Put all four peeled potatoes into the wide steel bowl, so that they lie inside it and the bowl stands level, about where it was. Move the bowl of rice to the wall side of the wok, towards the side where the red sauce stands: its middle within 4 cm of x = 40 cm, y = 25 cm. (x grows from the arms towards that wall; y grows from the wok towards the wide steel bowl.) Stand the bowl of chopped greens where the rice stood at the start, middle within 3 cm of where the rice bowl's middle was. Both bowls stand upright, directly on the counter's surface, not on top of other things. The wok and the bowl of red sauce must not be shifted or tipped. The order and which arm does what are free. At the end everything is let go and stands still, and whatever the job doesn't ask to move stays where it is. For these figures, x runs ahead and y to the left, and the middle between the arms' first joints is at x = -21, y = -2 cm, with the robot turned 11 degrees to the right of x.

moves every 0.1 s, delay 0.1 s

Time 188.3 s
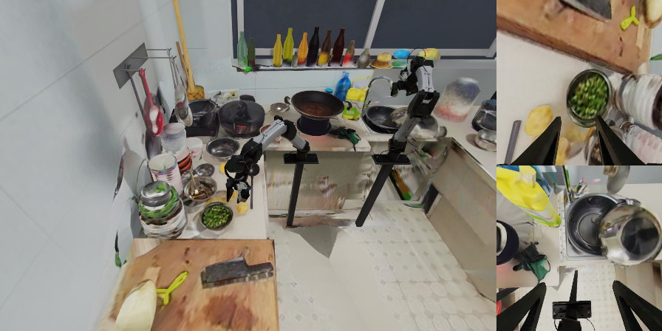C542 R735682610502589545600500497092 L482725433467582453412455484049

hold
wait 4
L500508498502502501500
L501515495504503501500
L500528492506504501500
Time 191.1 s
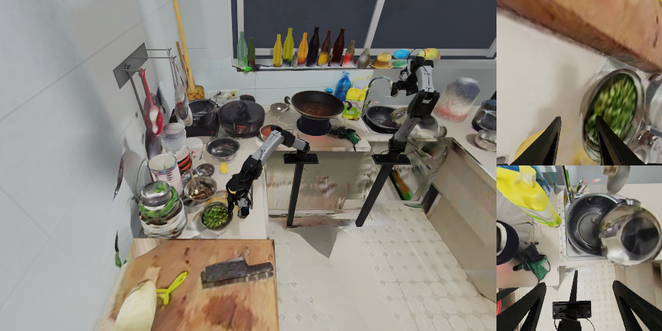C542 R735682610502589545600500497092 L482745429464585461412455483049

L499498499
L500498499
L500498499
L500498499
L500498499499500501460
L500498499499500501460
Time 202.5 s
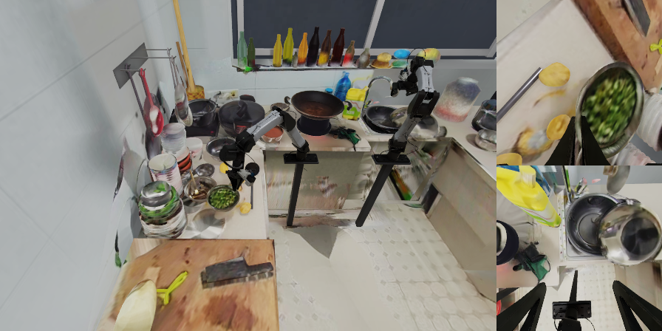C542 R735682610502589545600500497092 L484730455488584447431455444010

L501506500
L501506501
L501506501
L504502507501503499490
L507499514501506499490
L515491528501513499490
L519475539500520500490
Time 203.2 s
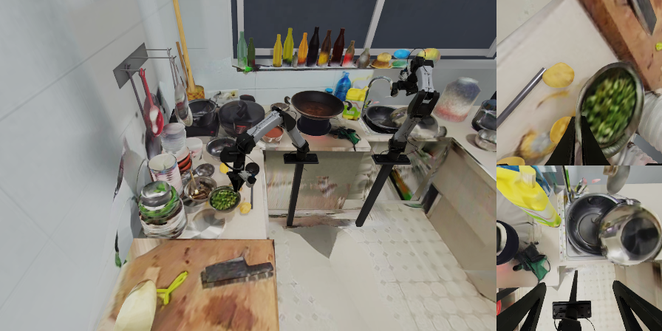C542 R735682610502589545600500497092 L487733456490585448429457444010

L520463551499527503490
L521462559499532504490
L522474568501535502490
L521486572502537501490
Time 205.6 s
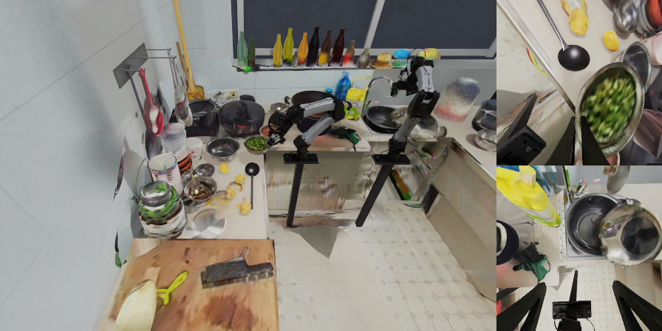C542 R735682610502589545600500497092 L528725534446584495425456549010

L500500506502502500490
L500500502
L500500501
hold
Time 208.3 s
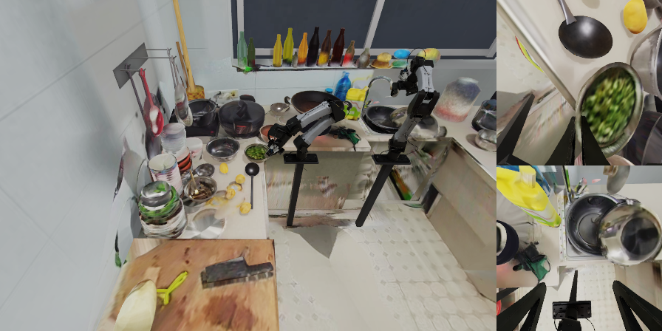C542 R735682610502589545600500497092 L528745536446584498427454550009

hold
L501501499500500500536
L501501499500500500536
L502502500500500499525
L502502500
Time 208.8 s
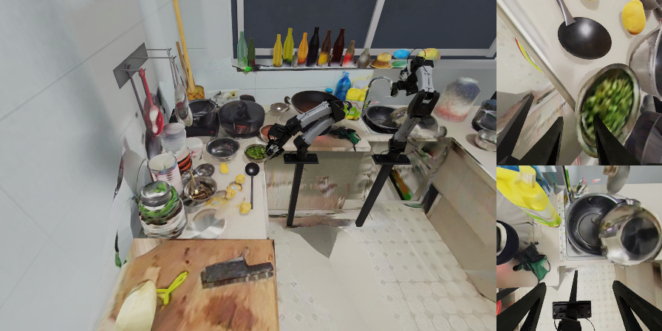C542 R735682610502589545600500497092 L528745536446584498427454550044

L502502499
L502502500
L502502500
L503489499
L505477497
L491456480497501500500
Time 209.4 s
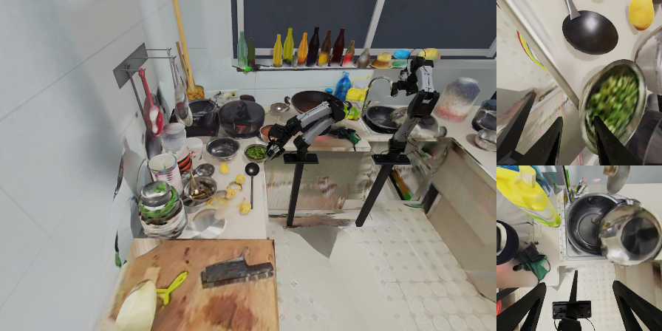C542 R735682610502589545600500497092 L531746537450586499425457550045

L474440465495502502500
L458455451493504498510
L451477445492506494510
L447494442491506491512
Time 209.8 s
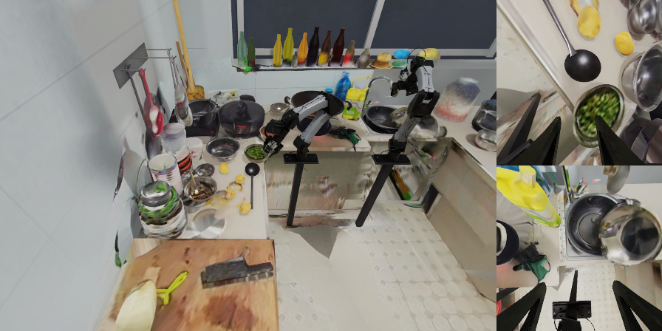C542 R735682610502589545600500497092 L523732524454588495421462548052

L446498439490506491507
L445497436488504492509
L445499432487503491507
L446500431487502491510
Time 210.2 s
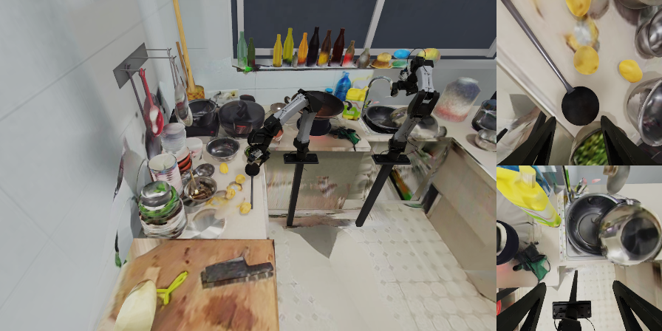C542 R735682610502589545600500497092 L506734507465593492420474554065

L448502430488502489507
L451503432488501489509
L451503432487501489506
L462502444489501491506
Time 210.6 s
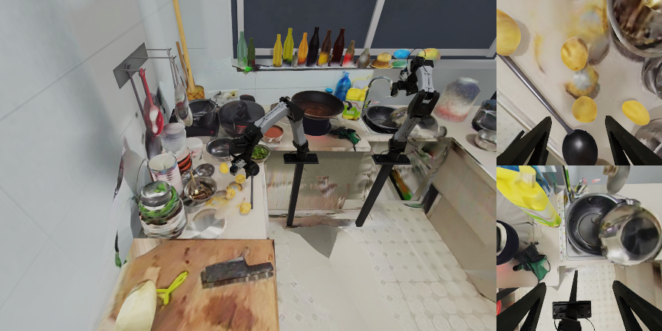C542 R735682610502589545600500497092 L488737487476596484418489557077

L471501454490501494500
L486499470493500496500
L493497481495500498500
L499497488496500499500
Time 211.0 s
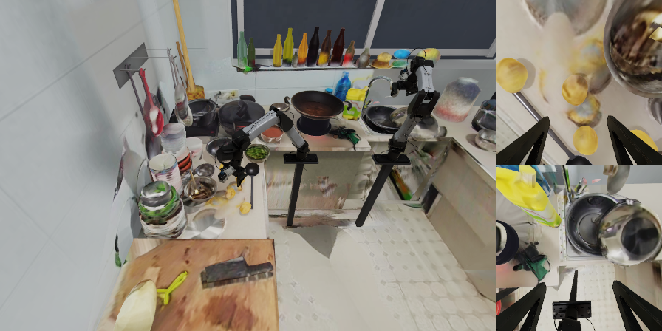C542 R735682610502589545600500497092 L479738475482596478419498558081

L499498490497500500500
L499499491
L499499491
L498499492
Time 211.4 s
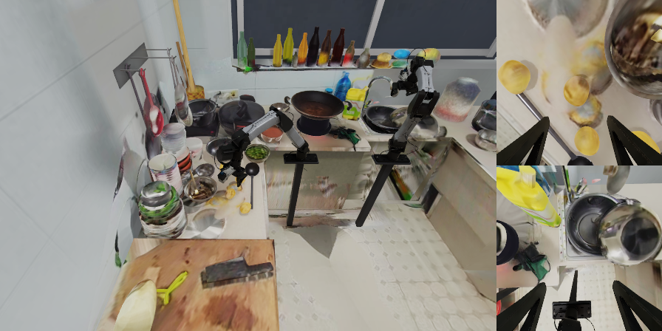C542 R735682610502589545600500497092 L479738474483596477419499558081

L498500495
L499501498
hold
hold
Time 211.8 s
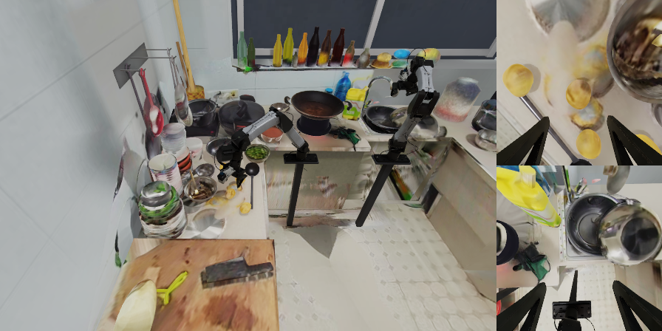C542 R735682610502589545600500497092 L478738473483595476419500558081

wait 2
L499508498
L497515496
L498525496
L499532496
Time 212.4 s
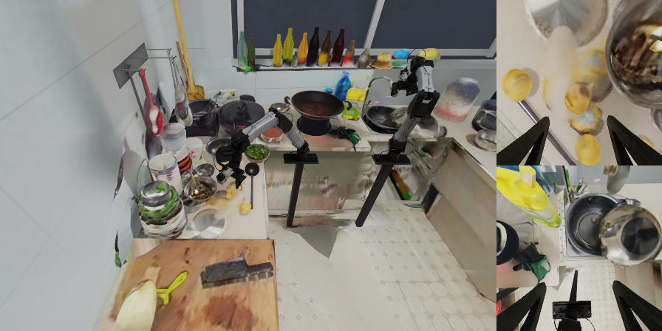C542 R735682610502589545600500497092 L476739471481595474419499558081

L501536497502500497500
L503539498503500496500
L504535499503500496500
L505531501502501496500
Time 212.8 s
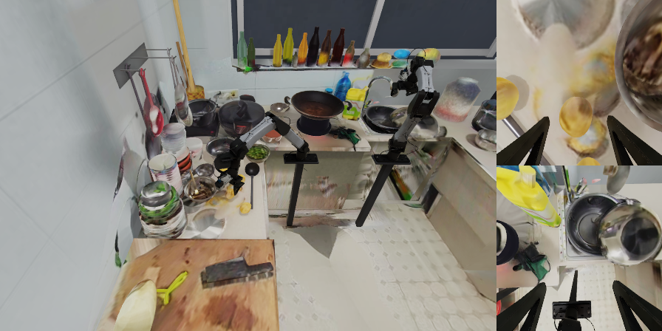C542 R735682610502589545600500497092 L474748468481594474418499558081

L505520503502501497500
L506514505502501497500
L506509505502500498500
L506509504502500498500
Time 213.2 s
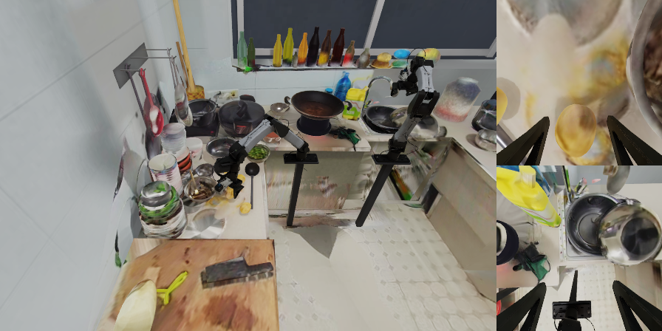C542 R735682610502589545600500497092 L474752467481595474419500558081

L507509505502500498500
L507508505502500498500
L505506504
L502501502
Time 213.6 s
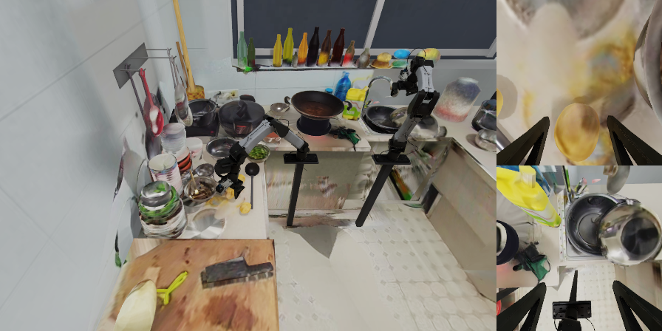C542 R735682610502589545600500497092 L475754468483595475419501558081

hold
hold
hold
L499498500
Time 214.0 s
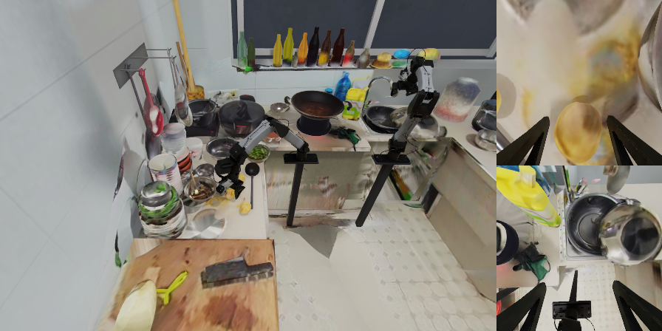C542 R735682610502589545600500497092 L476755469483595475419501558081

L499498500
L499498500500500500460
L499498500500500500460
L499498500500500500460
L499498500500500500460
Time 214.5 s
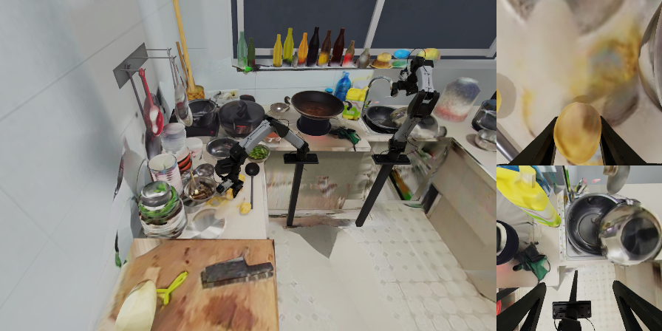C542 R735682610502589545600500497092 L476755469483595475419501558052

L499498500500500500460
L498498500500500501460
L498486500
L498474501
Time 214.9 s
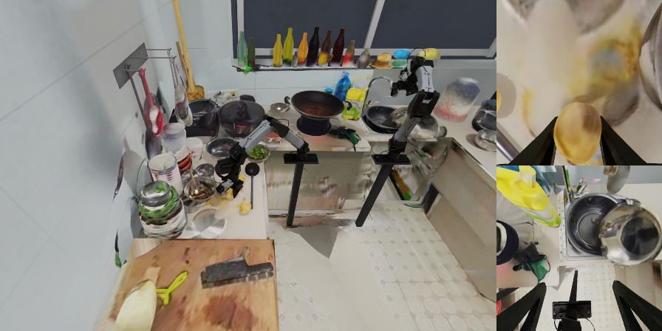C542 R735682610502589545600500497092 L476755469484596476419501558052

L494455514499509501490
L488438526498517504490
L485435543498527506490
L477433557497535509490
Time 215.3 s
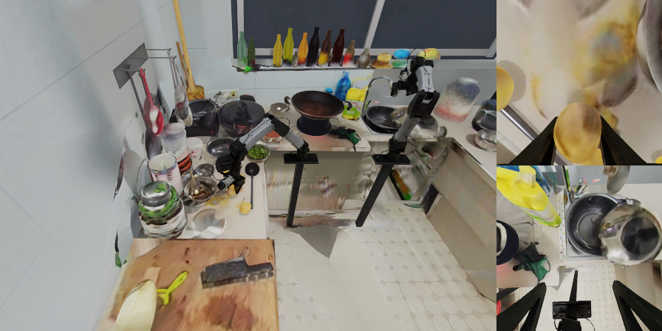C542 R735682610502589545600500497092 L479748474489597481423504564052

L479445567498539507490
L488462572500541503490
L492474571501541500490
L493475570501541500490
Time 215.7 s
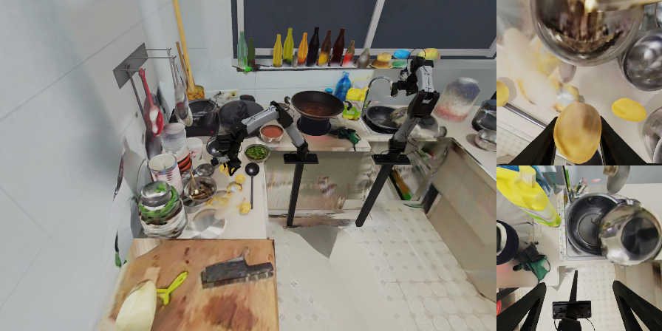C542 R735682610502589545600500497092 L473733493477596486452501588052

L491472571501541502490
L491468571501541504490
L491467571501541504490
L489464570500541505490
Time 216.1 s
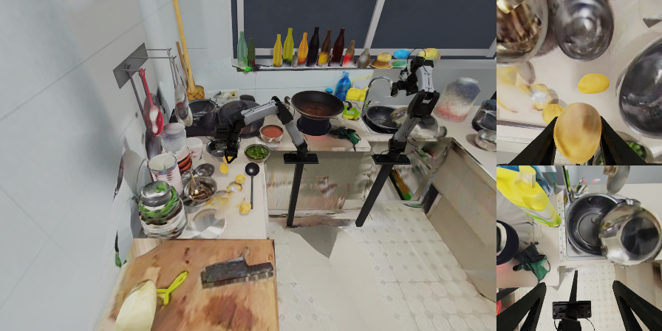C542 R735682610502589545600500497092 L472729514479598499491499600052

L486464569500541507490
L486467570501541507490
L489492567500539503490
L489516564499537499490
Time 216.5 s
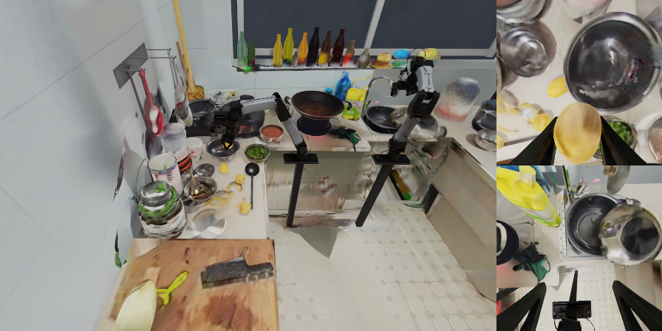C542 R735682610502589545600500497092 L470721536479598508531499595052

L493550545498527494490
L495572528497517492490
L501571512497509492490
L506564505496504491490
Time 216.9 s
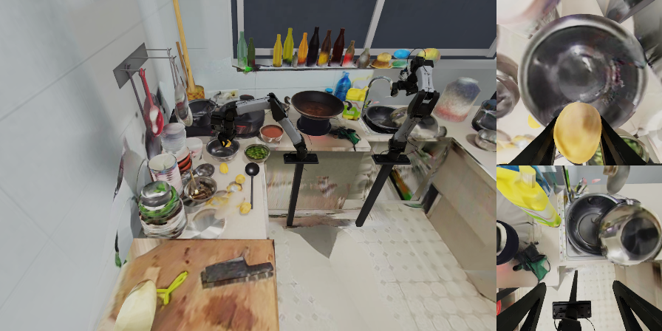C542 R735682610502589545600500497092 L466735549485598511555499584052

L505546503496503495490
L504535504497502498490
L504522505498502498490
L504514505499502498490
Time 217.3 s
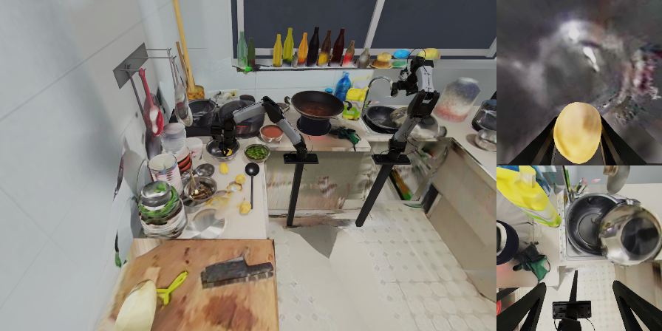C542 R735682610502589545600500497092 L467749549490599508556499583052

L503509505
L503508505
L503508505
L503508505
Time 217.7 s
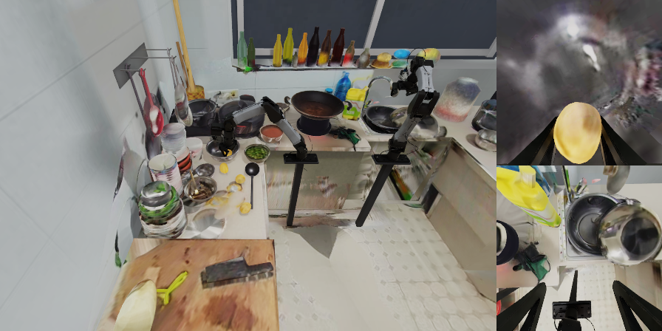C542 R735682610502589545600500497092 L467750549490599508556499583052

L502506504
L501504503
L501503501
hold
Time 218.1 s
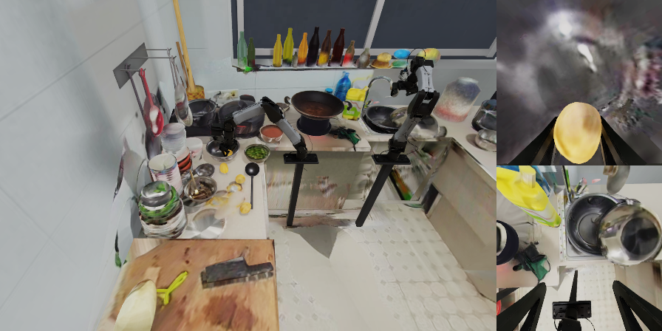C542 R735682610502589545600500497092 L468751550491599508557498582052

hold
hold
hold
L500500500500500500514
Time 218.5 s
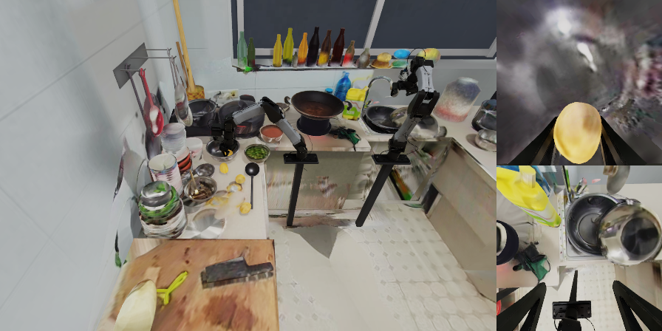C542 R735682610502589545600500497092 L468752550491599508557499582052

L500500500500500500514
L500500500500500500513
hold
hold
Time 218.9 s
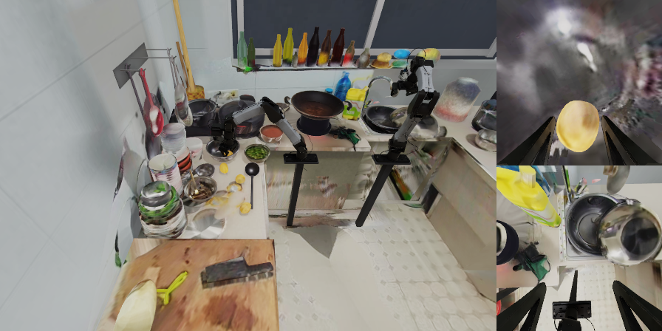C542 R735682610502589545600500497092 L468752550491599508557499582065

hold
L500490500
L500480500
L498460500502500503500
L492441500503500507500
L491422496505498512500
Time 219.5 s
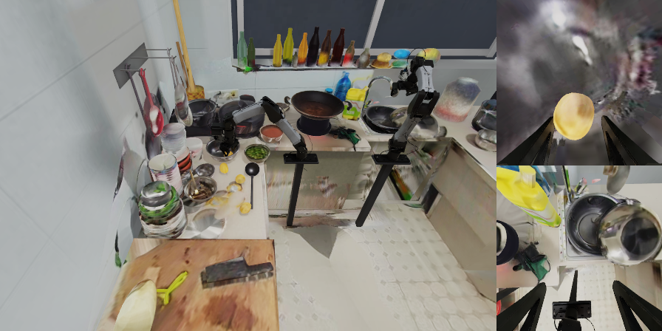C542 R735682610502589545600500497092 L470748550496600508557496582065

L491407493507496515500
L497411474507487517500
L504423454506479516500
L514454436505471511500
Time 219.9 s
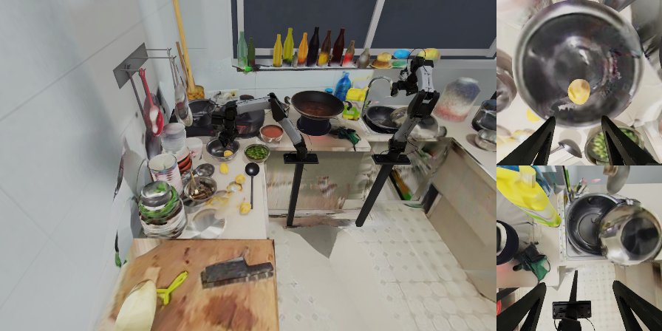C542 R735682610502589545600500497092 L469728546486598510553499585065

L521479430504466507500
L525498430504465505500
L526504430503464503500
L526502430502464503506
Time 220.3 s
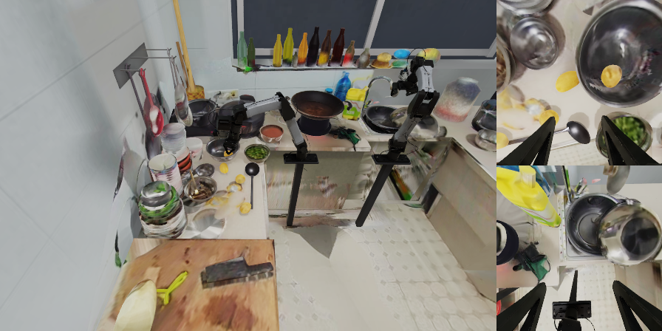C542 R735682610502589545600500497092 L475724523477597506523500597065

L526500428501463504506
L526500427499463504500
L527500426499463504500
L527501426498463504500
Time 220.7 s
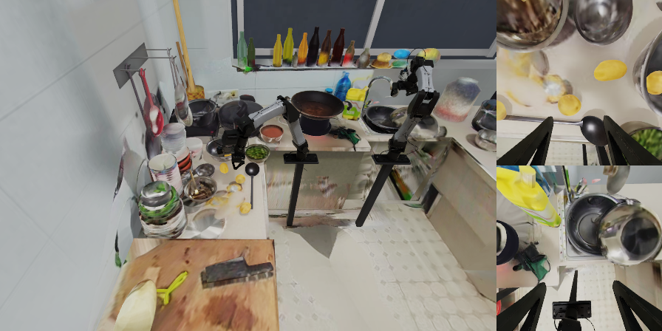C542 R735682610502589545600500497092 L482730499475597498486499599071

L527504426499463503500
L528510426500463501505
L527516425500462500505
L523513424499463501500
